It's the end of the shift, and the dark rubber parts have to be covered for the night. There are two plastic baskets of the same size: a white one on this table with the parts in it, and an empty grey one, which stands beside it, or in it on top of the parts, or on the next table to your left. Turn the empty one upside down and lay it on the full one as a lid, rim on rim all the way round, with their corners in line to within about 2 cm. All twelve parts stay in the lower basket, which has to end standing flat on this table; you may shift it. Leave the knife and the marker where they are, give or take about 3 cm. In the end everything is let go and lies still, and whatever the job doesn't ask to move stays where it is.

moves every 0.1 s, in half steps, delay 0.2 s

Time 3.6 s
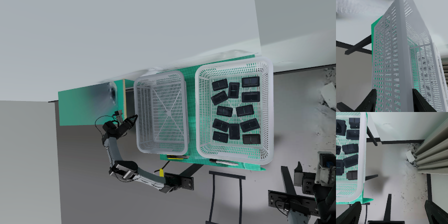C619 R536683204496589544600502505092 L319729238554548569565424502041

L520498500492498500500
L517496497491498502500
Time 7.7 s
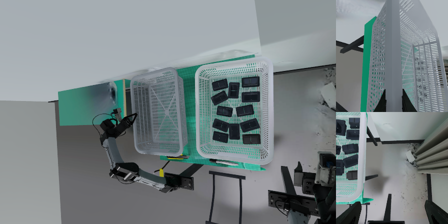C619 R536683204496589544600502505092 L323720240554550568565424504017

R495500515505502507484 L502424490498494508490
R491498531507506514484 L505386485499492514490
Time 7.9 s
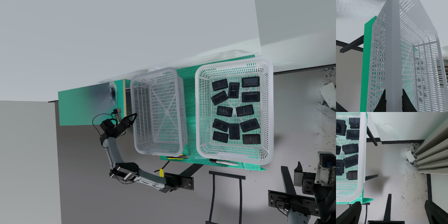C619 R536683204496589544600502505092 L323719239554550568564424506017

R478496565516512532492 L527348481500492518490
R464496592522518548500 L543328483502492521490
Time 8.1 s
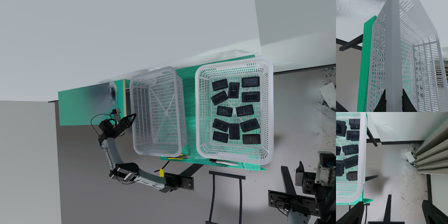C619 R536682206496588547600503504077 L323714238553552567564424509017

R449492614526520569500 L580348489500494518490
R440490620523518583500 L613378500499498514490
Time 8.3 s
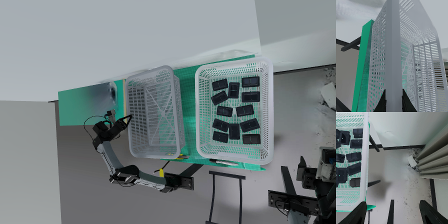C619 R535681214491583555599510501077 L325699236548554569568427510017

R432486616519512594500 L643426508494500509490
R428484607515506601500 L654460515491500504490
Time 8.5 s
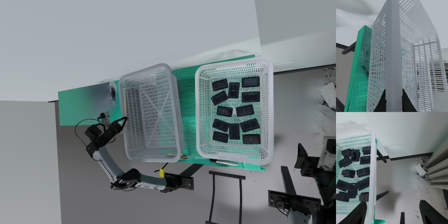C619 R533679226480574564596527499077 L334686235546554570571430507017

R425478590508496606500 L656496515486498499490
R426476576500488606500 L652514518482496498490
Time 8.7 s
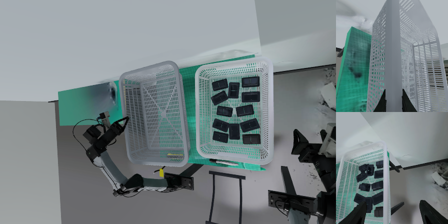C619 R529677237467562571588547501077 L349678237547553571574432502017

R427478556491476607500 L647524521482494498490
R428482542486466603500 L644526523484492501490
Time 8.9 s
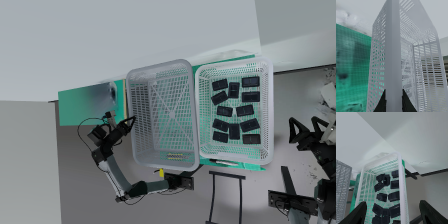C619 R524675245452547574574567506077 L364676238550553568573431499017

R431494516475452597500 L644526523487492503490
R435502496466442591500 L642524522489490506490
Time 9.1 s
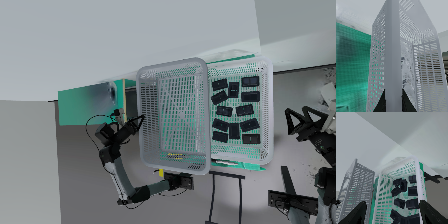C619 R520672252438530572555582513077 L378676239553554565572430498017

R444516474459436575500 L626524523491488506490
R452526457452434561500 L611522524492486507490
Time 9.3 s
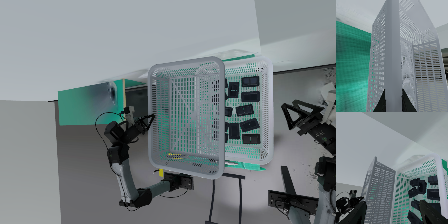C619 R516671254424515563534592519077 L393676240556555562571430497017

R464530449453438545500 L583520524496484509490
R474532447458444532500 L564522526498482510490
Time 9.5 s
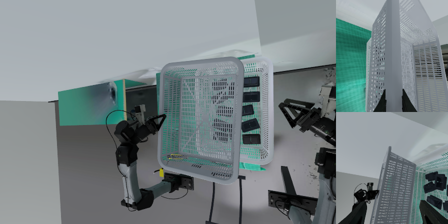C619 R512672253414506550516597516077 L406677240558556559571429497017

R485530456465458521500 L536522530500482510490
R491528465470468514500 L520524533502482511490
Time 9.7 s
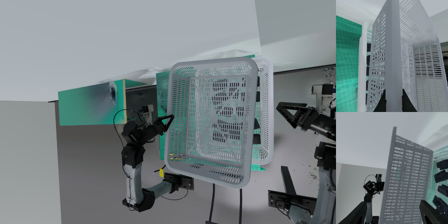C619 R510674251407501537506599511077 L414677239559556558570429497017

R497520477478480509500 L501526535502482511490
R501516486483488504500 L491526535504484511490
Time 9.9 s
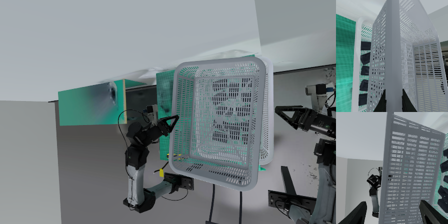C619 R509676248404500529501600506077 L418677239559556558570429498017

R504514493485492503500 L487526534504484511490
R505510497494496501500 L487528532503486513490
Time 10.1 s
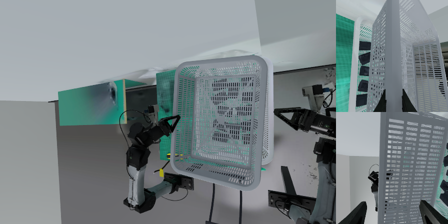C619 R508676247403499525499600501077 L419676239558556559570429499017

R504502501 L487528532501486513490
R504500501 L487528530501488513490
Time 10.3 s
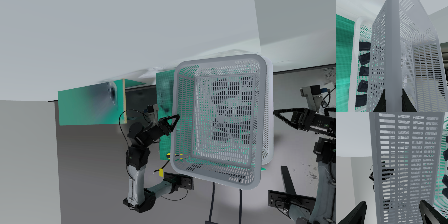C619 R508678246403499524498600496077 L418676240558556559570429499017

R503498503 L488528528502488511490
R503498503 L489524522500490508490
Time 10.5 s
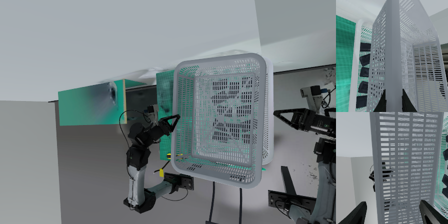C619 R508678246403499524499600497077 L419677241556556561571430499017

R502496502 L489516514501492506490
R500494500 L494506507
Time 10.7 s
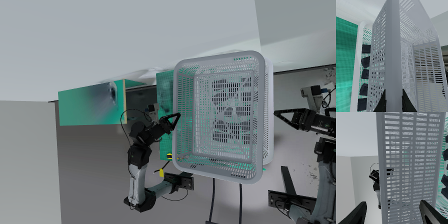C619 R509678246403499524499600497077 L418679243553557562573431501017

R500492500
R500494500
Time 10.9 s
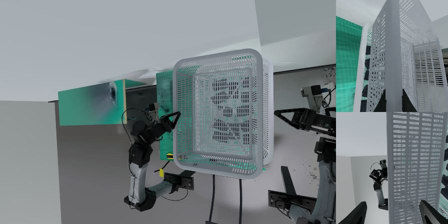C619 R509678247403499523499600498077 L417680244551559563574433503017

R500496500 L502498498
hold
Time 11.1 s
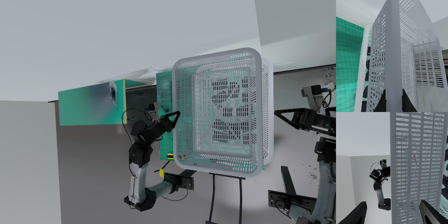C619 R509678247403499523499600498077 L417680244551558563574433503017

hold
L500496498
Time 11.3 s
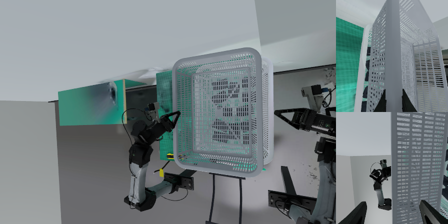C619 R509678247403499523499600498077 L417680244551558563574433503017

L500496498
L500496498
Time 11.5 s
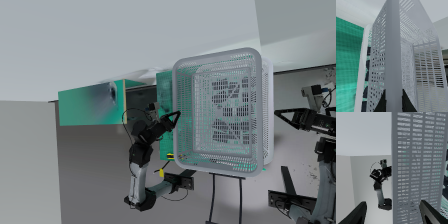C619 R509678247403499523499600498077 L417681244551558563574433503017

L500496498
L500496498
R490500498500498500500 L500496498
R482500496500496500500 L500496498
R462502496500492500500 L500496498
R446504497500488500500 L500496498
R435504498500486502500
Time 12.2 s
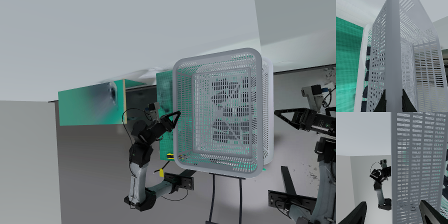C619 R508678246403499523499600498077 L417680244551558563574433502017

R440504502500488500500
R458510503491492502494
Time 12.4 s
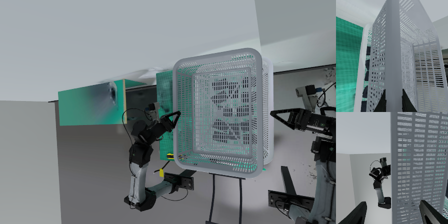C619 R503677246402499518500600502077 L417680244551558563574433502017

R470510506494494501494
R482506506496498501489
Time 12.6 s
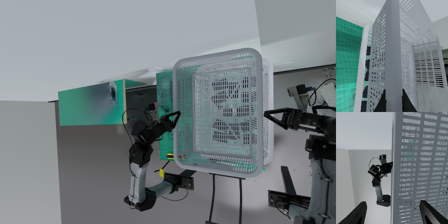C619 R499678245401499515499600500074 L417680244551558563574432502017

R487504505496498501489
R489504504498500502489
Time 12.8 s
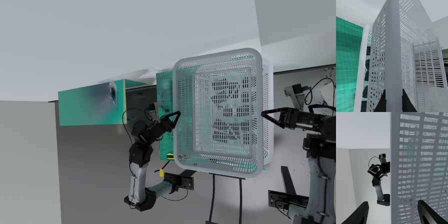C619 R498678246401499514499600499068 L417680244551558563574432502017

R489504504496500501489
R489508502494500501489
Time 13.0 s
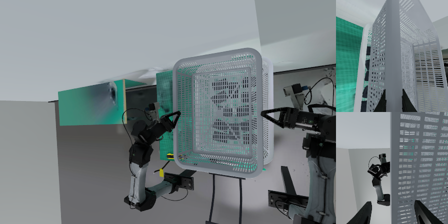C619 R498677246401499514499600501059 L417680244551558563574432502017

R489510502494500501489
R491506502498500500489
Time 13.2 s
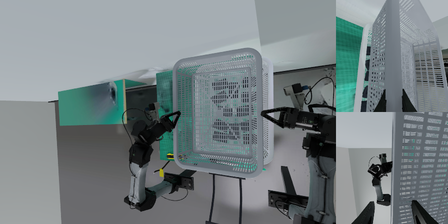C619 R498678246401499514499600499050 L417680244551558563574432502017

R495504503500500500489
R499502504502502500489
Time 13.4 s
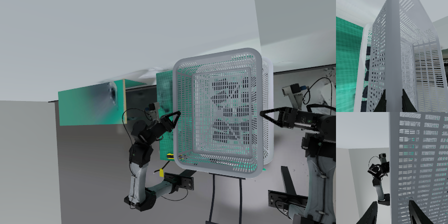C619 R497678246401499513499600498042 L417680244551558563574432502017

R500500502502502500489
R500502500496500499489
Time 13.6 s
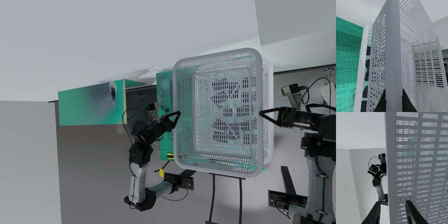C619 R497678246401499513499600499034 L417680244551558563574432502017

R500504500496500499493
hold
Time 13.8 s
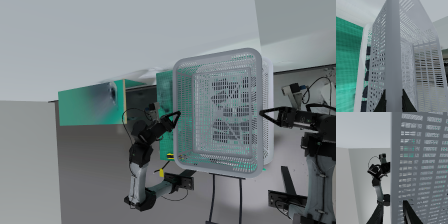C619 R497679246401499514498600496025 L417680244551558563574432502017

R500490500510500500500
R500490498
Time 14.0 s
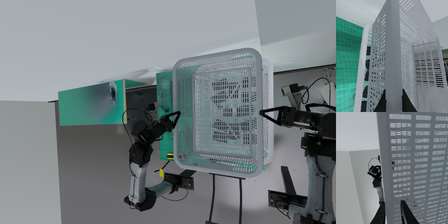C619 R497680246401499514499600495023 L417681244551558563574432502017

R498500498494500501500
R498508498487500501494
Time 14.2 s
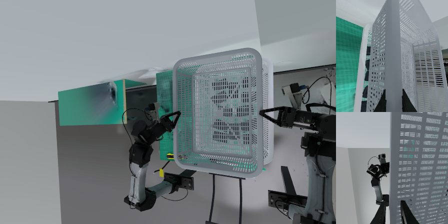C619 R497677246401499514499600503023 L417681244551558563574432502017

R500504498498500500494
R500498498504500499490
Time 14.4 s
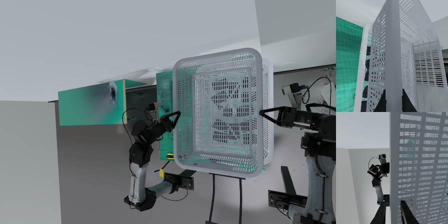C619 R497679246401499514499600496020 L417681244551558563574432502017

R500498498504500499491
R500496498502500500493
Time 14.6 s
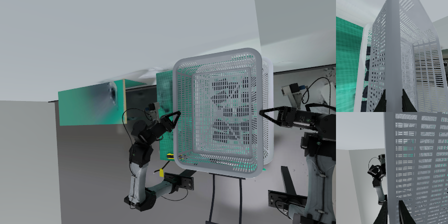C619 R497679246401499514499600497014 L417681244551558563574433502017

R500496498500500500495 L500496500
R500498498500500500495
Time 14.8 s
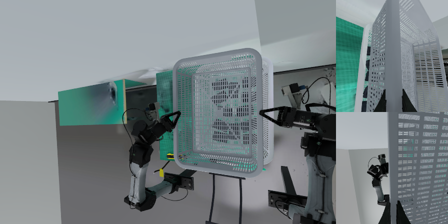C619 R497679246401499514499600498008 L417681244551558563574433502017

R500500498500500500495
R500498498500500500495
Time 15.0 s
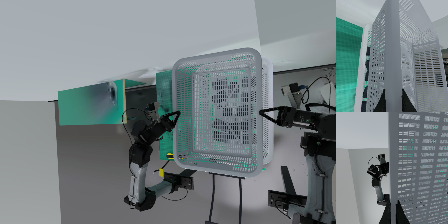C619 R497679246401499514499600498008 L417681244551558563574433502017

R500498498500500500504
hold
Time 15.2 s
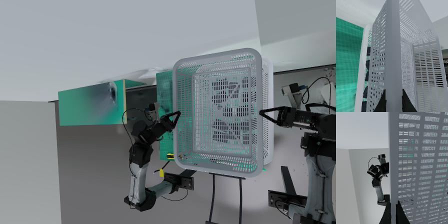C619 R497679246401499514499600498008 L417681244551558563574433502017

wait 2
L498496498496504491514
L497492497493506484500
L497488495487516465500
L490492498486524458489
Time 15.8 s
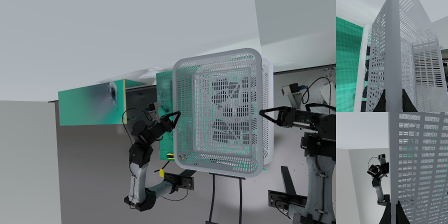C619 R497679246401499513499600498008 L418679243555557561570428503030

L490496500485536448494
L493508503482544443494
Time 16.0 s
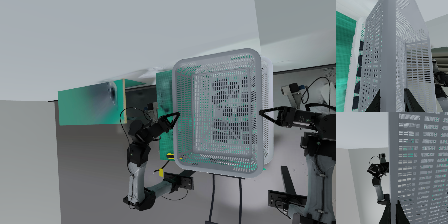C619 R497679246401499513499600498008 L417676242564551557560420504025

L496526507480552440500
L496532509482558439500
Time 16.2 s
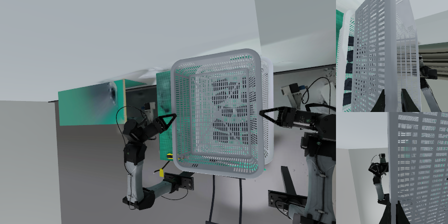C619 R497679246401499513499600498008 L415672241577541549546411501022

L499532504487554448489
R499498496 L500534500486548458494
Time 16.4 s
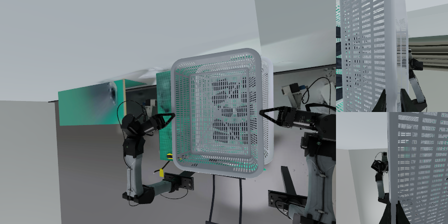C619 R497679247401499514499600498008 L414671242589528537530405499020

R501496494504498499500 L502530498493536474492
R504492493508498500500 L502526502501524484493
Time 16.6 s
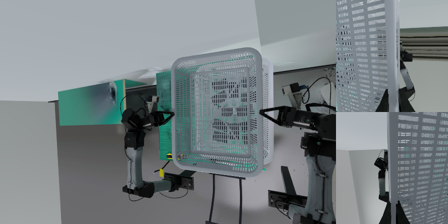C619 R497679247401499515499600497008 L413671242595517525518402499011

R513474488528502496500 L512508511526516495495
R523460480543506491500 L523492509543514501495
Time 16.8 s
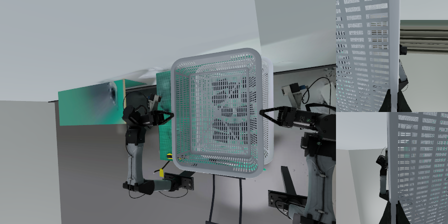C619 R497679247401499514499600499008 L413671241598512519512401499007

R528444473565508485500 L531476509564516506495
R535428473592508479500 L539460510590518509495
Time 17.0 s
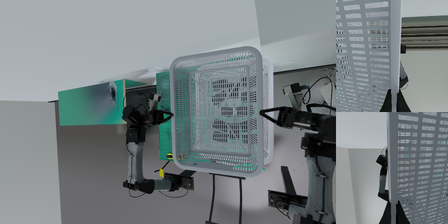C619 R497676246401499516500600504008 L414670241598510517511401493007

R533420478610508474500 L536454512610516509504
R528418482618506472504 L532460511621516510500
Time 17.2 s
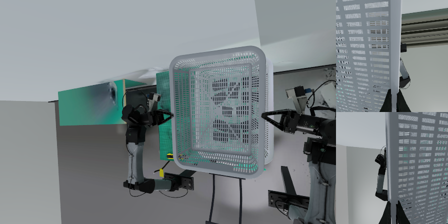C619 R500672243402500518504598520009 L416665240598509515512403478007

R524428485619504470500 L528476514621514510500
R521438488617504470500 L525488518621510510500
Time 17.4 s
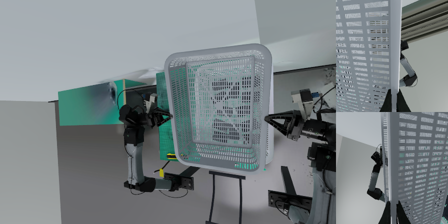C619 R502666241402501521510589545010 L418658239599507513512413452007

R516448491619504468504 L520504523621508510500
R514456493619504468500 L517512524623506508500
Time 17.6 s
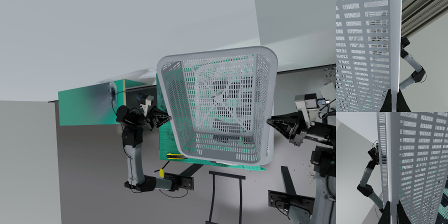C619 R503661240402502522516574565010 L420655238599505512512429430007

R512462492622502467500 L515522528623504508500
R509466494622502467500 L512530529623500508500
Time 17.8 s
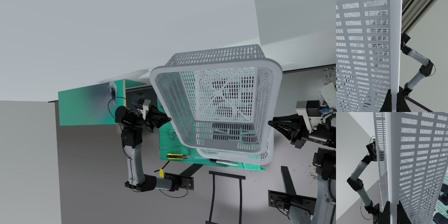C619 R504660239403503523521554582011 L420653237599503510510451414007

R507476495622502467500 L510542531623498508500
R505486497622502467500 L509554535619496507500
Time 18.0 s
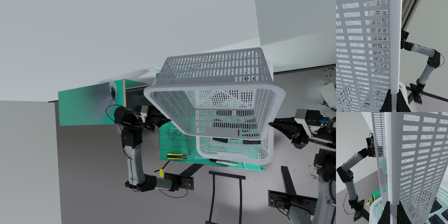C619 R504658238403504523523528593011 L421652237600501508508477403007

R504504501619502468500 L507570534617492507500
R504520501620502466500 L508578530618490505500
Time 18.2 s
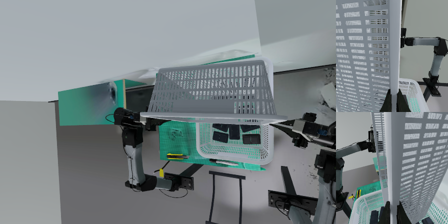C619 R504658237403504524524500597010 L421654237600499506506506400007

R503548503615502467500 L508598528616488504500
R503566507615502469500 L508610528612488503500
